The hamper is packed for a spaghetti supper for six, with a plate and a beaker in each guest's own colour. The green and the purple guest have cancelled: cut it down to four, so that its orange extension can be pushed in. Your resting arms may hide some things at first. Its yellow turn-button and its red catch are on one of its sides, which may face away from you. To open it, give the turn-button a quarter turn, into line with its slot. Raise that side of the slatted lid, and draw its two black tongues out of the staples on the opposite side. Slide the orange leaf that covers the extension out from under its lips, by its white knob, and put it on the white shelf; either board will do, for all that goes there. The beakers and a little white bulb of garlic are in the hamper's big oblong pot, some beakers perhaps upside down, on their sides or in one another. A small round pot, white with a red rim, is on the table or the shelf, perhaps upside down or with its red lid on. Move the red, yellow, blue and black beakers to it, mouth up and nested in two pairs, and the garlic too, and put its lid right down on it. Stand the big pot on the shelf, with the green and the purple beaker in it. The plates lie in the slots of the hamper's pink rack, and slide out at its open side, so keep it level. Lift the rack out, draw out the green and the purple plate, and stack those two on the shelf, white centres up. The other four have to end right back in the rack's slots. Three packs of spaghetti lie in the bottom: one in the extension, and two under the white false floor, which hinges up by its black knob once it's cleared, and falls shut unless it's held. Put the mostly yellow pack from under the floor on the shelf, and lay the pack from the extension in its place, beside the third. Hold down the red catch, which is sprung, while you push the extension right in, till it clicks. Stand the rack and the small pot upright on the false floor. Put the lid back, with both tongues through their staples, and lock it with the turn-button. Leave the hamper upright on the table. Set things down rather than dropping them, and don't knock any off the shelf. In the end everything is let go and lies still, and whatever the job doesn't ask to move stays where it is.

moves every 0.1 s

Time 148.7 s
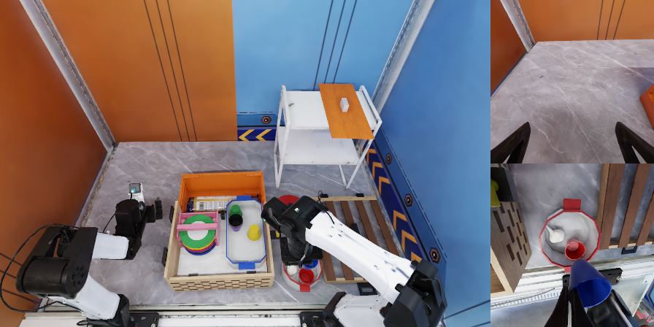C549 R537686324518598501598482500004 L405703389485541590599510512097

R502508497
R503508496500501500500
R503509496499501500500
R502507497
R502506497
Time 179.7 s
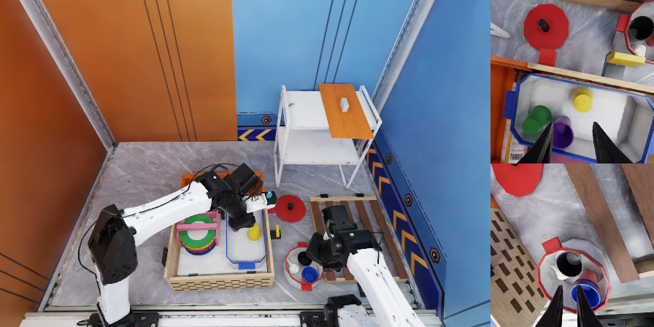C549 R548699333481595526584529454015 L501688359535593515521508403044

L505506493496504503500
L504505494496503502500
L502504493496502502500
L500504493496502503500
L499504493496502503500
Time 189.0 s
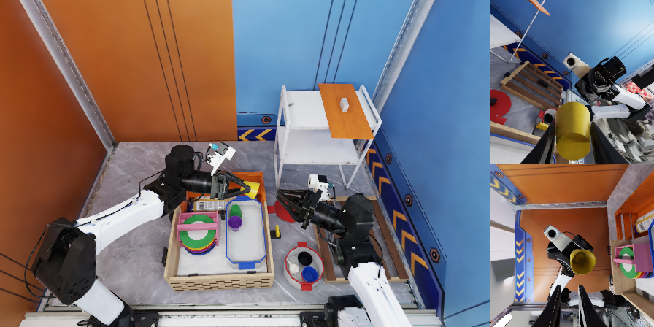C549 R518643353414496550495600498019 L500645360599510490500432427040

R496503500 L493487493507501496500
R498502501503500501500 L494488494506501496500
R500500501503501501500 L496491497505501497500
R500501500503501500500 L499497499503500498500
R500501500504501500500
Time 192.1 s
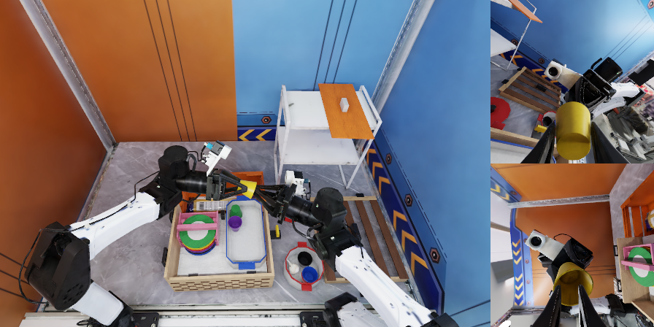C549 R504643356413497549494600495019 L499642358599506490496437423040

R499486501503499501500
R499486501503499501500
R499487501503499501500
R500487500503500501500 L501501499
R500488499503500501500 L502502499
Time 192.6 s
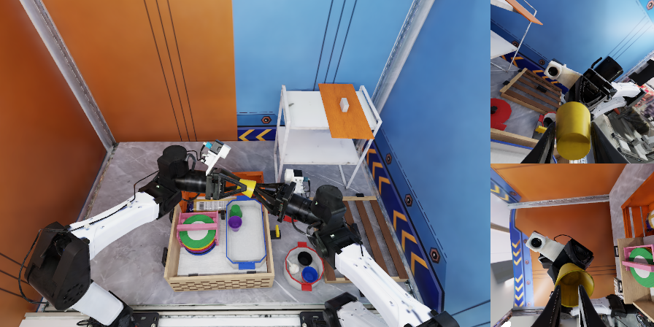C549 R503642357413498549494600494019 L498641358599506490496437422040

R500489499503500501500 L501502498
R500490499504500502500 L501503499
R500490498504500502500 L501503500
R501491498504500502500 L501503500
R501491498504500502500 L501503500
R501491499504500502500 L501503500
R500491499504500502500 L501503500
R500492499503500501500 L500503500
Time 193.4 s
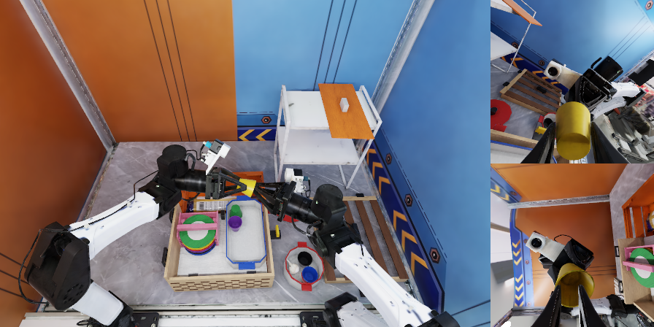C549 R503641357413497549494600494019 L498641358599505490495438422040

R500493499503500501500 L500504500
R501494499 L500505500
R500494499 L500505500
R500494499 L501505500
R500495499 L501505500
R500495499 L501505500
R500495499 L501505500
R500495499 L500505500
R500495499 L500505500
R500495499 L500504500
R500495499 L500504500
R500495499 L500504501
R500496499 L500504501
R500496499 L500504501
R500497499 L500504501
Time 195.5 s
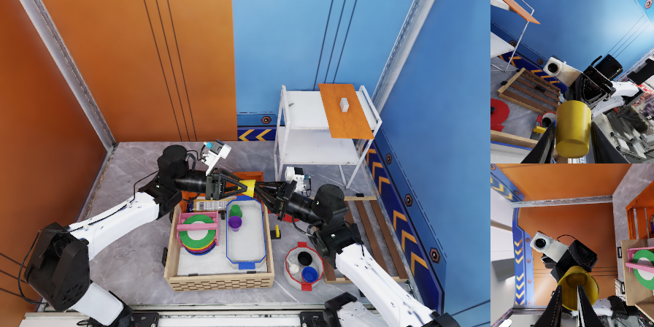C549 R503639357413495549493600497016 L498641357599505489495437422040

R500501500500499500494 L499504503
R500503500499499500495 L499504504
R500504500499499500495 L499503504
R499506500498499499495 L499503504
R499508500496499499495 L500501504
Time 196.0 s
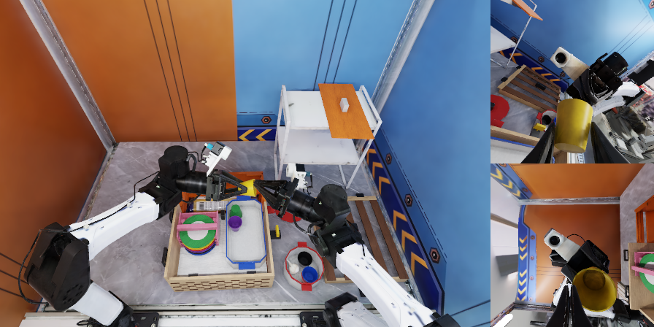C549 R504633356413488548490599506001 L499644358599508490498434425040

R498515501493499498500 L500498502
R498535506486501495500 L500484499506501496500
R497546511482502494500 L499475496509502494500
R497546511482502494500 L499474495509502494500
R498542511483502494500 L499475495509502494500
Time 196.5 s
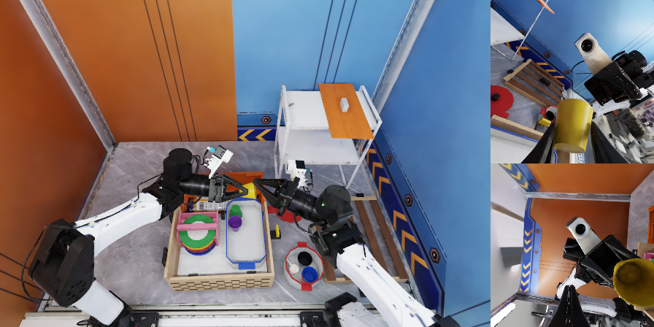C549 R503632355412487545489599508000 L499648359599510492501431427040

R500533509486502495500 L499477495508502495500
R501521505490502497500 L499481496506502496500
R501513503493502498500 L500487498504502497500
R501509502495501498500 L500494499
R501509501495501498500 L501495499
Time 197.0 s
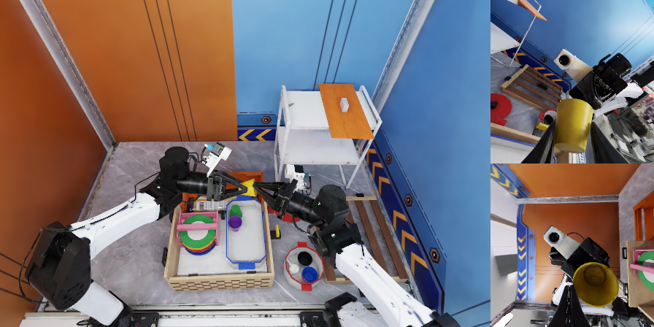C549 R503637357412492548491600501000 L499644358599508491498435424040

R500509501496500498500 L501495499
R500508501496500499500 L501495499
R499508501497500499500 L500495500
R499507501497499499500 L500495500
R499507501497499499500 L500495501
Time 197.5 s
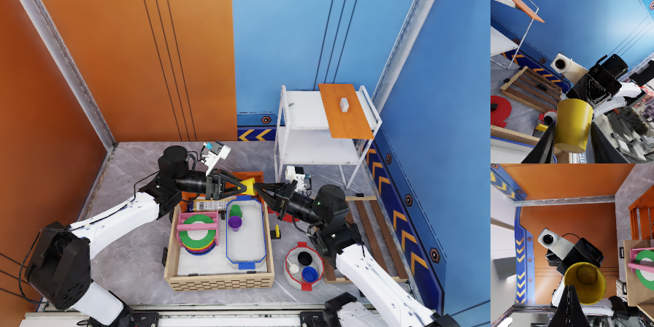C549 R503640357413496549493600496000 L498641358599506490495438422040

R499503500
R500490497504499501500 L500510501496498503500
R500489496505499502500 L501512503496497503500
R500489497505499502500 L500512503496497503500
R505491494505497502500 L500511502496498503500
R509494491505494501500 L500511502496498503500
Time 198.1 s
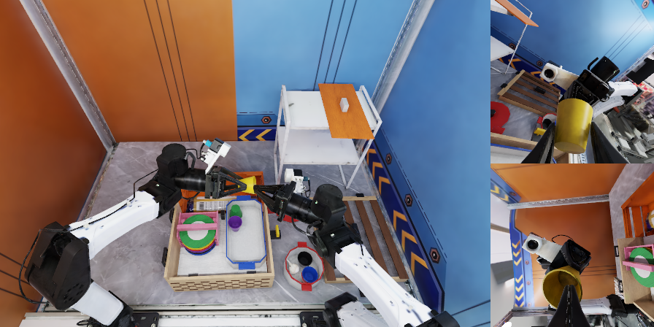C549 R504642357412498548494600494000 L498640358599505489494439421039

R512500490502493500527 L500510502496498503500
R512503492499494500527 L500509500497499502500
R507502493499495500518 L500507499
R506504493497495499500 L500505498
R506506494496495499500
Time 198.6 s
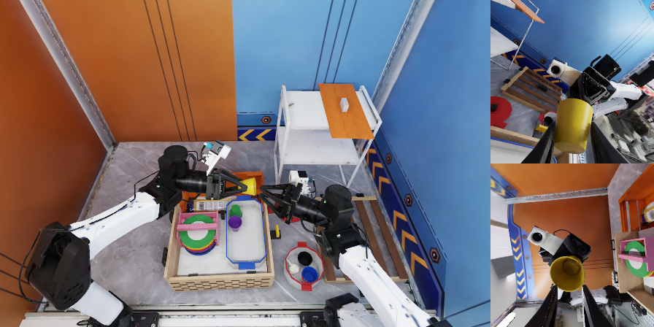C549 R508643355410499543495600492027 L498642359599507491497436423039

R506506496495496499500
R505506496496496499500
R505506496495496499500
R505504497497497499500
R505501500
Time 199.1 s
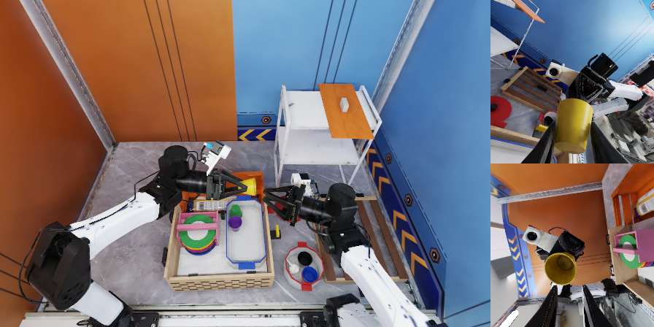C549 R510645354408502539496599486027 L498642359599507491497436423039

R505497502501500499500
R505496504
R504495504
R502494503
R501494503
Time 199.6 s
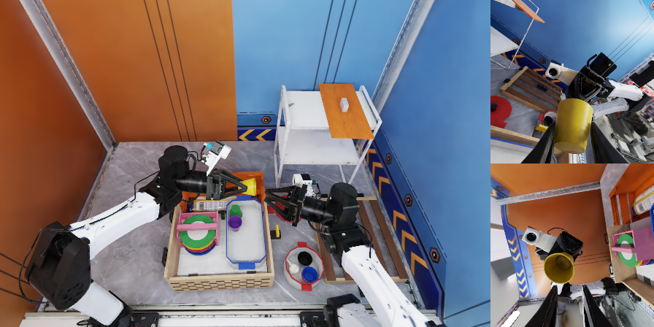C549 R511646354408503539497599485027 L498642359599507491497436423039

R501494503503501500500
R501494503503501500500
R501493503503501500500
R501493503503501500500
R501494502
R501496501
R500498501
R500498501
R500498500
R500498500
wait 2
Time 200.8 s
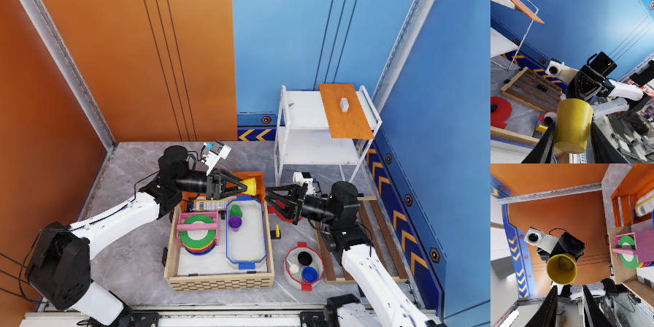C549 R511645355408502539497599487027 L498642359599506491497436423039

hold
hold
hold
R496497503500499503500
R492494507499497505500
R490499511498498505500
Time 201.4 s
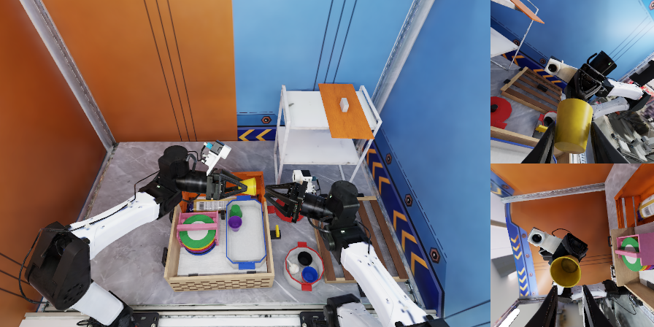C549 R511644356408500539495599489027 L498642359599506491497436423039

R488504511497499504500
R491502506498500503500
R492503504497501502500
R492506503496501501500
R493508503495501500500
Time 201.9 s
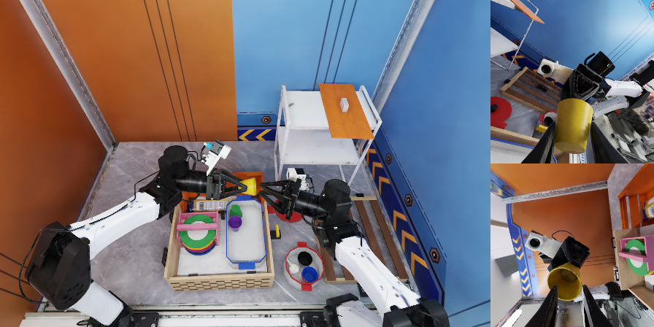C549 R507645359408498538493599487027 L498642359599506491497436423039

R492508502495501500500
R492507501495500500500
R492507501496500500500
R493507500495499500500
R492507499496498500500
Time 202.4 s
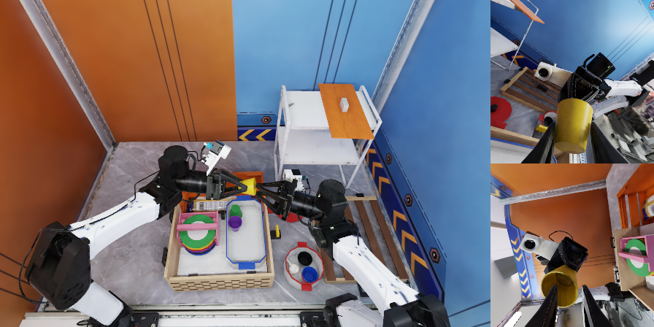C549 R505646359408499538493599486027 L498642359599506491497436423039

R493506498496498500500
R495505499496498500500
R497504500497499500500
R498504500497499500500
R498504500497499500500
R498503500497499500500
R498503500
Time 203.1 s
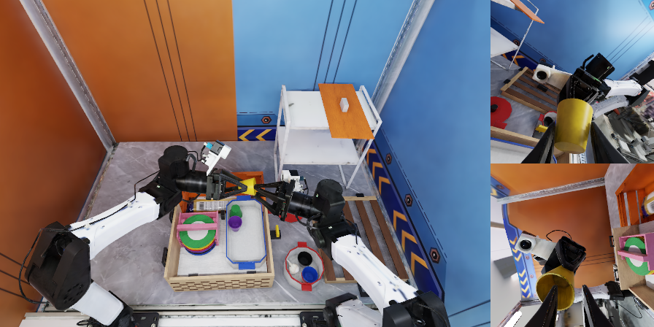C549 R504646359407500537493599485027 L498642359599506491497436423039

R498502499
R499502499
hold
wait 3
R499503500
R498505500
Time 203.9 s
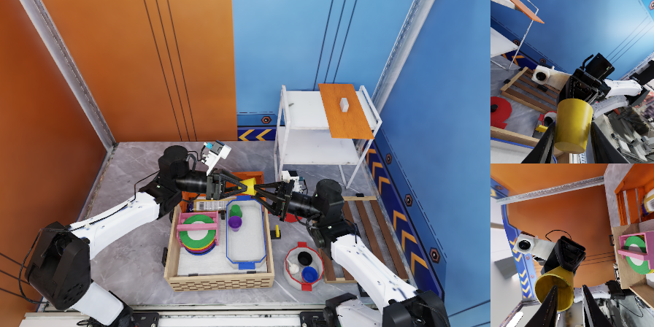C549 R503647358407500536493598483027 L498642359599506491497436423039

R498505500
R499504500
R500503500
R500502500
R500502500
R500502500
R500502500
R500502500
R500502500
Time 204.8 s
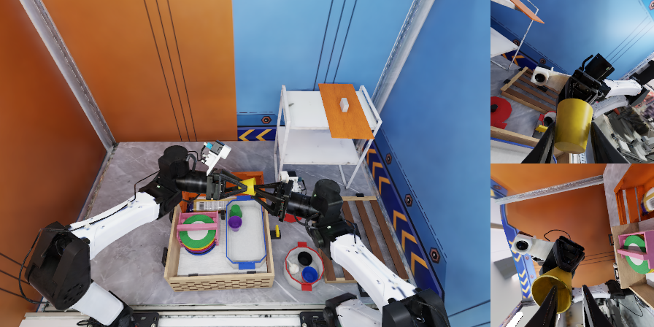C549 R503647358407500536493598483027 L498642359599506491497436423039

R500502500
R501502500
R501502500
R500503499
R500503500500500500495
R500502500500500500495
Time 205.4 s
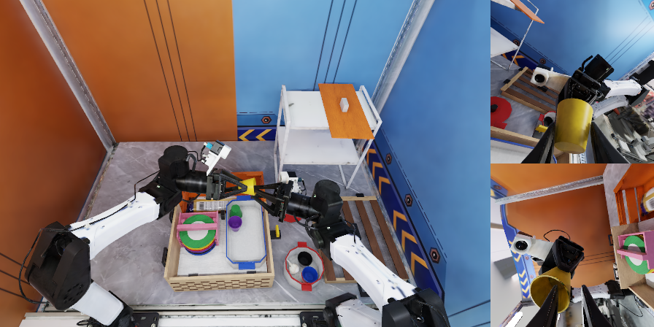C549 R503648358407500536493598483026 L498642359599506491497436423039

R500501500500500500494
R500500500500500500494
R500500500500500500494
R500500500500500500494
R500500500500500500494
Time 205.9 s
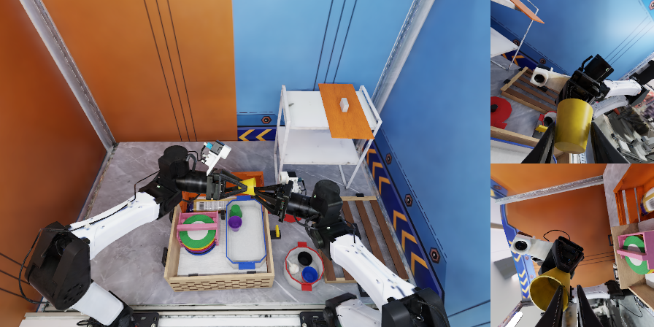C549 R503648358407500536493598483014 L498642359599506491497436423039

R500500500500500500495
R500500500500500500495
R500501500499500500495
R500502500499500500495
R500503500
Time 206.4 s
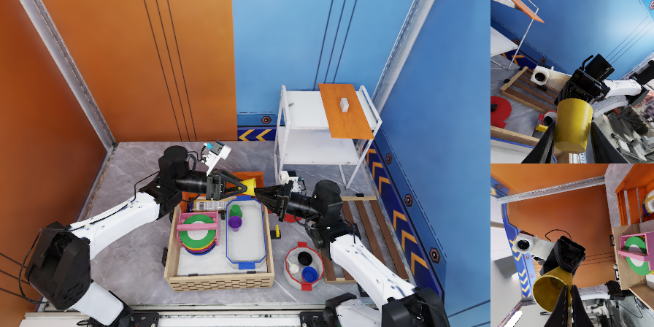C549 R503647358407499536493598484004 L498642358599507491497436423039

R500502500
R500502500
R500502500
R500502500498500500507
R500502500
R500502500
R500502500
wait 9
L500499501500500500526
L500498501500500500526
L500498500500500500515
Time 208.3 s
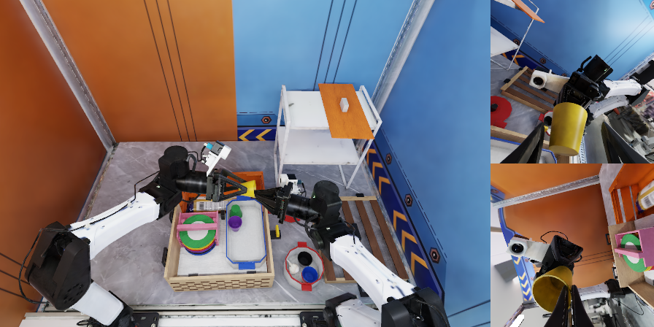C549 R503650358407502536494597479004 L498642359599507491497436423064

R500492500505500500500
R500491500505500501500
R500491500505500501500
R500491500505500501500 L488500497499502501500
R500491500505500501500 L477502494498504501500
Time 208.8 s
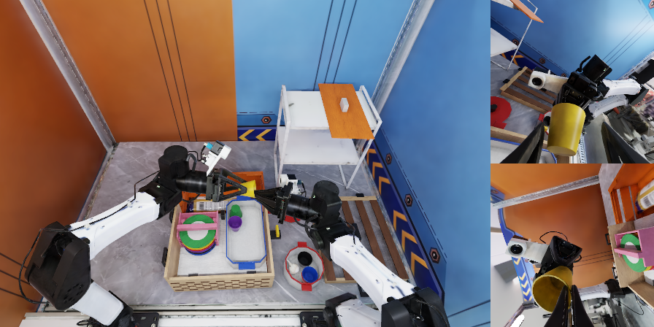C549 R503650358407502537493597479004 L498642358599507490496437423065

R508493495503497500500 L467505498497501503500
R517496489500494500500 L460506502497497504500
R525497489499495499500 L457516502495492509500
R529498488498496498500 L457526500492488513500
R519503489497495498500 L469528497492491512500
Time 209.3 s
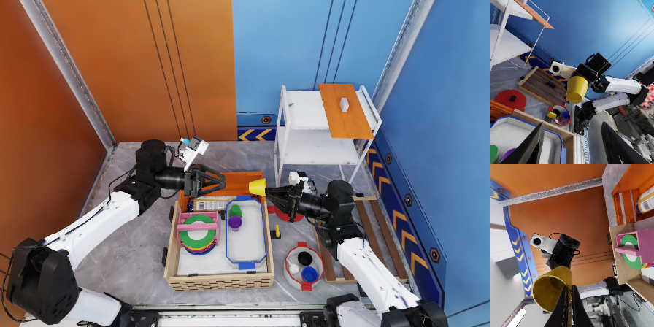C549 R510647358407500537493598482004 L484640361599510497504438421065

R519517489494498492500 L470530496491489514500
R521528489492500486500 L468532498491487515500
R524533486492502480500 L462530500491483517500
R524532483492503477500 L459526499493482517500
R520533479491501476500 L459525497493483517500
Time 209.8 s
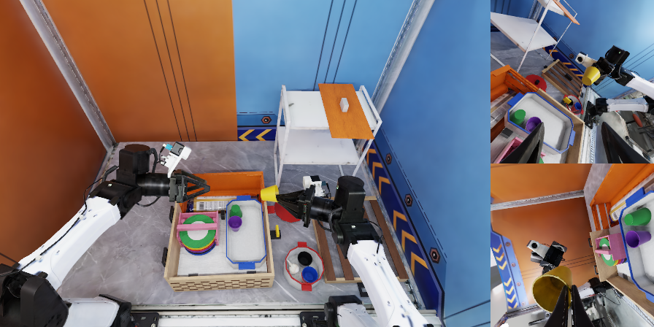C549 R519653355410518540511597479004 L471645361595527515529438427065

R520535477490501475500 L459525498493483517500
R521535477490502475500 L459524498493483517500
R521533477490502475500 L459521498493483516500
R522533478489502475500 L459519498494483516500
R522531478489503476500 L459518498494483516500
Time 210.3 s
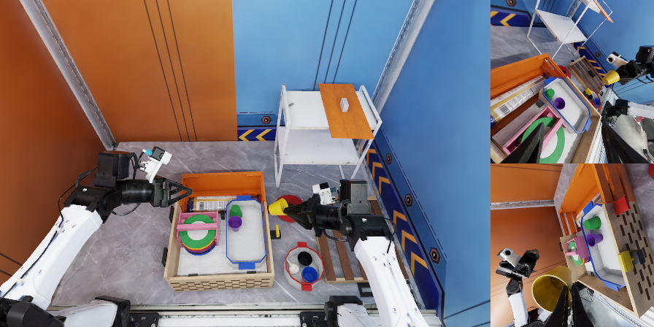C549 R526662350422547542538588473004 L456650362584543533554444438065

R523530479490503476500 L459518498494482516500
R524531479489503476500 L458518498494482516500
R524528478489504477500 L458518498493482515500
R524525478490505477500 L458518498493482515500
R524524478490505477500 L458518498493482515500
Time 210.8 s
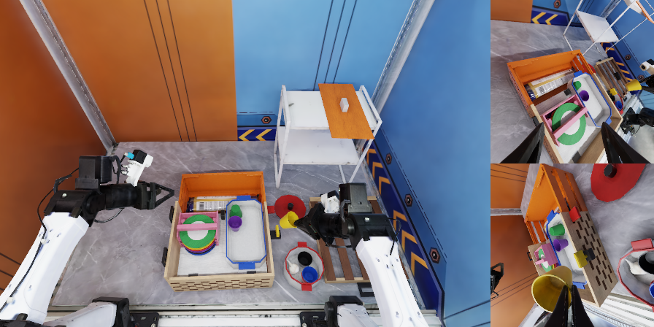C549 R534672346442570541560571463004 L441653363566557548575453453065

R523523478491505477500 L457518497494481515500
R523523480491505477500 L457516498495481515500
R523523481492505477500 L457515499495481515500
R523523482492505478500 L456514501496482515500
R522523483492506480500 L456513502497481515500
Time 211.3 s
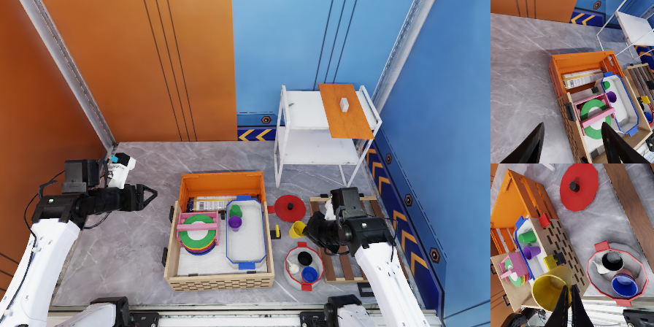C549 R541678342465584541576551460004 L426657365543568560590467473065

R521524483491507482500 L456512501497481515500
R519525482490507484500 L457511499497481515500
R517524481490507485500 L458513498496482514500
R516522481490506487500 L460514497495483513500
R515520481491506488500 L463515497495484512500
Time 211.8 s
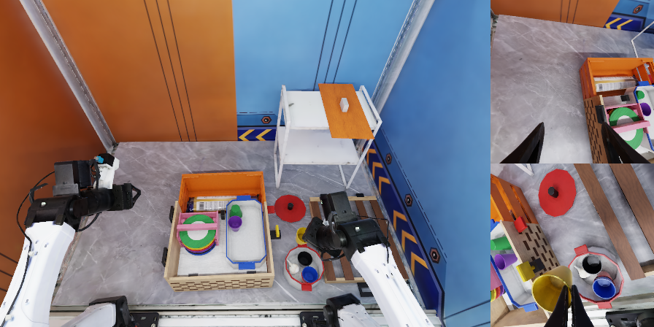C549 R545683340481590539582537457004 L413658366521572566598481490065

R515519482491506489500 L467515496495485511500
R513519482491505490500 L470515496495486510500
R513518482492505491500 L472515495495487509500
R509517481491504493500 L474515496495488507500
R507516481491503495500 L476515496495489506500
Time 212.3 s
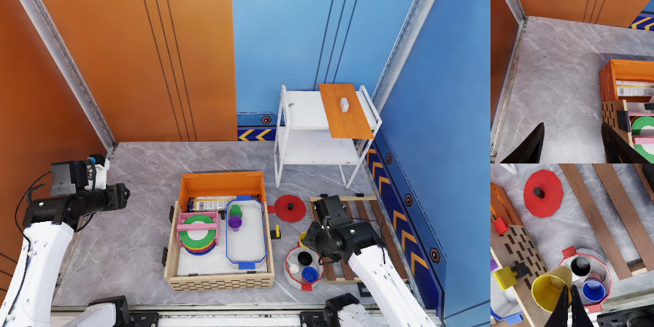C549 R547686338491592537585527454004 L404659366504575567600492504065

R505513483491502497500 L482515496496491504500
R506512484492503497500 L485516497496492504500
R505511485492503498500 L486516497496492503500
R505511485492503498500 L486514498496493503500
R505511485492503498500 L486513498497493503500
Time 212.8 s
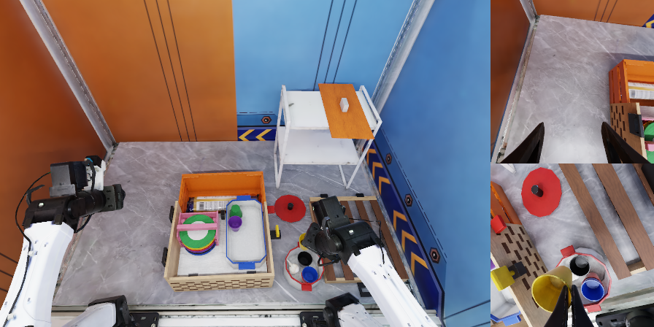C549 R547687338492593537585525454004 L400661366496575566600497510065

R505511485492503498500 L486514498497492503500
R505509487493502498500 L488515499497493502500
R504506491495501499500 L490515499496494501500
R502503495 L492514498497495500500
R501501498 L493514498497495500500
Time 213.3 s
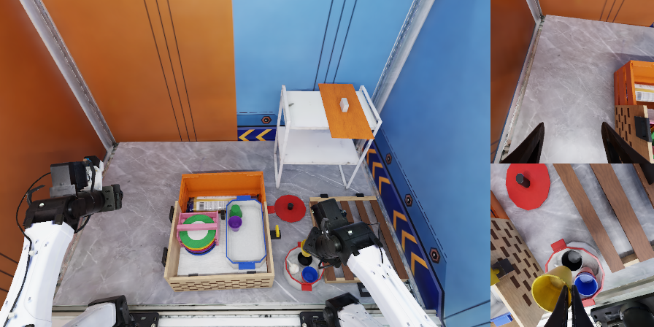C549 R548689334494595531585521451004 L398661366492575565599500513065

L493513498497496499500
L494513498497496499500
L494512498497496499500
L497511499497497499500
L497507499498498500500
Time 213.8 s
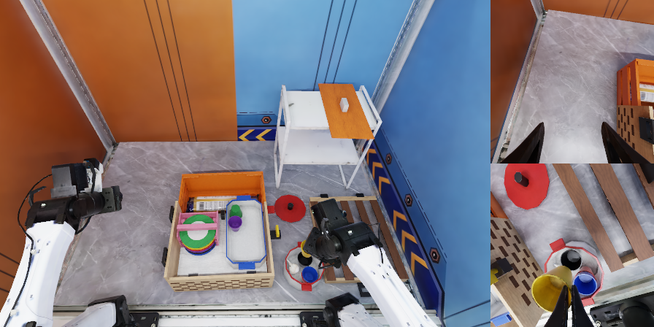C549 R549689334495595530585520451004 L396664366491577563599499515065

L498503500
hold
hold
hold
hold
R497506506504500501500
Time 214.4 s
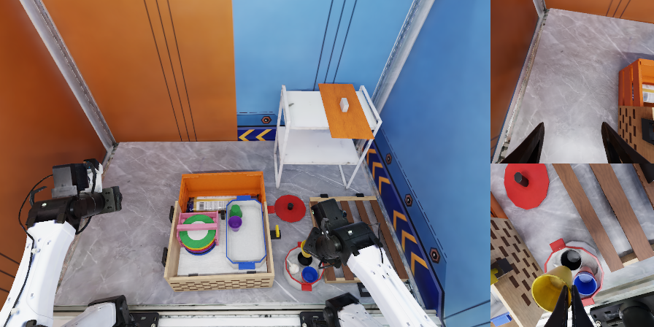C549 R549689334495595530585520451004 L396664366490577563599500516065

R496514512506500502500
R496523511506500501500
R497525510505501501500
R497521509505500501500
R498519509504501500500
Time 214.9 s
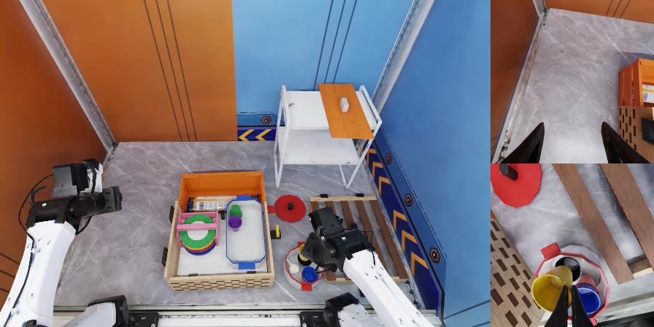C549 R548699334494595531585521451004 L396664366490577563599500516065

R498517508504500500500
R498516507504500500500
R499515506503500500500
R499513505503500499500
R499508505503500499500
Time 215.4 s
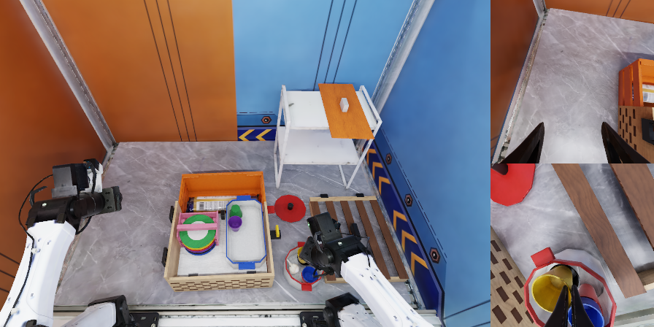C549 R548705335494594532585522451004 L396664366490577563599500516065

R499507505503500500500
R499507505
R499507504
R500506501501501499500
R501506499500501498500
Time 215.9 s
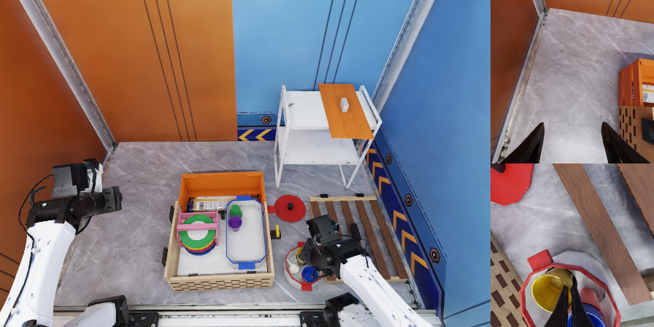C549 R548707335494594534585523452004 L396664366490577563599500516065

R501507497499500498500
R502508496
R502506498
R502504499
R501502501
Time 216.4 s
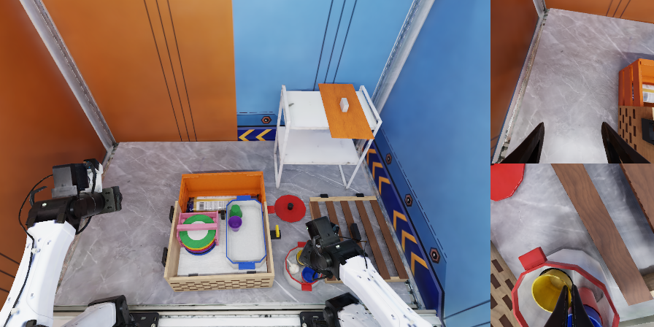C549 R548709334494595532585521451004 L396664366490577563599500516065

R501502501
R501502501
R501502501
hold
hold
hold
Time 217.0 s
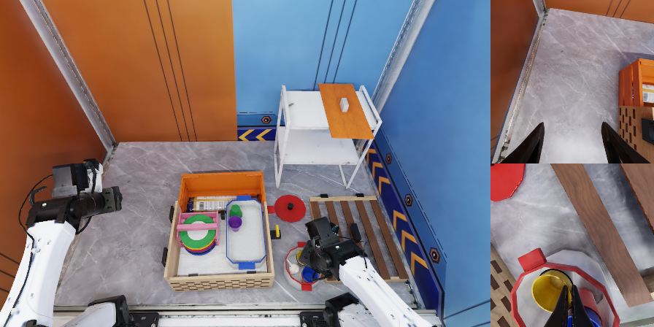C549 R549709334495594532585521452004 L396664366490577563599500516065

hold
hold
hold
R500500500499501500514
R500500500499501500510
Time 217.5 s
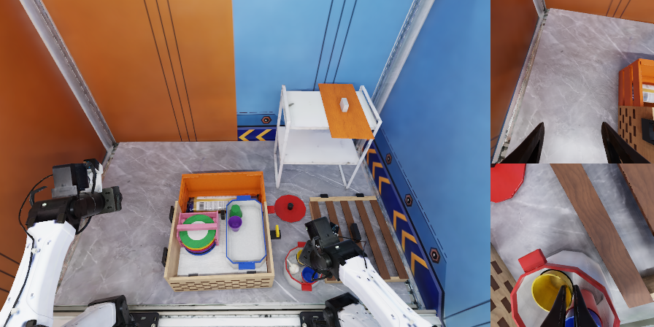C549 R549709334495594533585521452009 L396664366490577563599500516065

R500500499499500500506
hold
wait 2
R502491492496500499500
R505482484492500498500
R502465485493500498540
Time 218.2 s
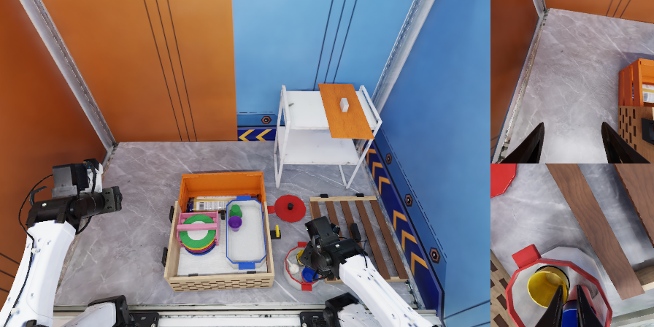C549 R549708332497596528585517450024 L396664366490577563599500516065

R499451490495501498540
R481453491495497497531
R467459489494494494511
R461472486492491494505
R466480487491492494500
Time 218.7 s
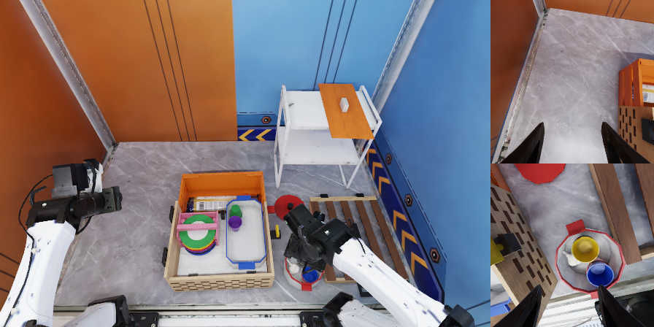C549 R537692331496597525591514462064 L396664366490577563599500516065

R473483490493494495500
R471482491495492496500
R467483492496489496500
R477487494497492496500
R476490496497492497500
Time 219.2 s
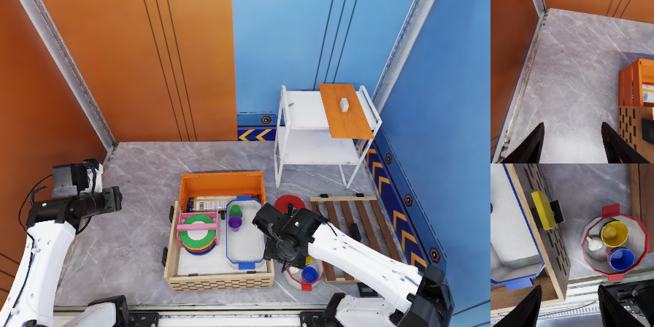C549 R522687328497598517597507476064 L396664366490577563599500516065

R473491496497492498500
R468492496497491498500
R468494496497491499500
R473496494497493498500
R476497494496493498500
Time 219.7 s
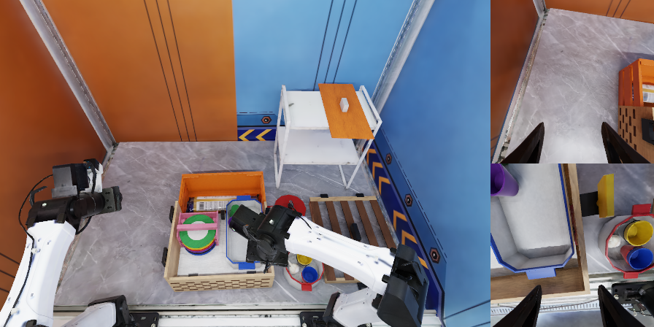C549 R510686327498599515599503489064 L396664366490577563599500516065

R479497494496494498500
R482497494496495498500
R484497493496495499500
R486497493496495499500
R492497494496496499500
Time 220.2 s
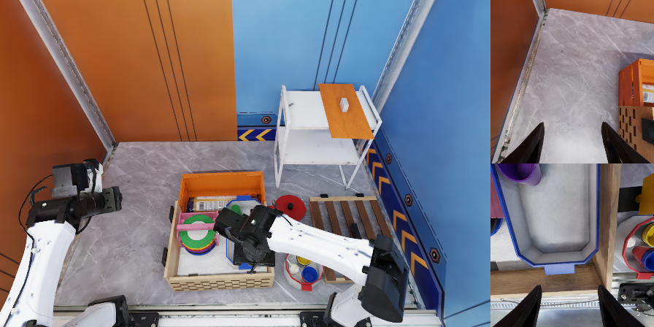C549 R502687327498599513600502495064 L396664366490577563599500516065

R493497495496496499500
R493497495496496498500
R494497495496496498500
R493498494497496498500
R494498494497496498500
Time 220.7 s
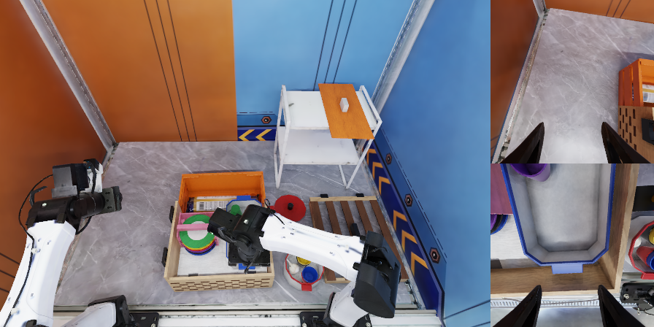C549 R499687326499599511600501497064 L396664366490577563599500516065

R496497494497496498500
R496497495497497499500
R497497495497497499500
R497497495497497499500
R498497496497497499500
